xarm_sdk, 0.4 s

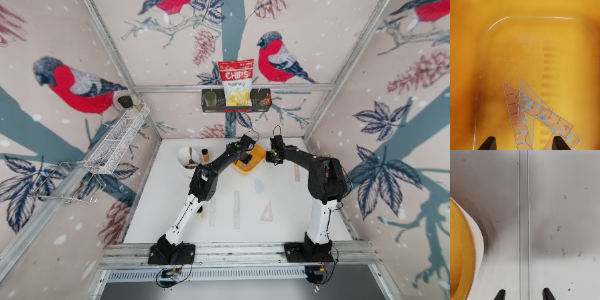R 500 -244 53, 47 -6 -88, -12 -99 0, 28. L 508 -75 60, 42 -34 -84, -68 -73 -5, 40. Camera -52 62 798, 65 0 -76, -1 -100 -1
right.set_servo_cartesian([500.4, -244.2, 52.9, 179.7, -28.1, -6.8])
right.set_gripper_position(266)
left.set_servo_cartesian([507.6, -74.9, 59.5, -176.5, -32.7, -44.9])
left.set_gripper_position(383)

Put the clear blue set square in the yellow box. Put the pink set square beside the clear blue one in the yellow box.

right.set_gripper_position(261)
left.set_servo_cartesian([384.6, -46.9, 139.7, -178.2, -33.1, -29.8])
left.set_gripper_position(525)
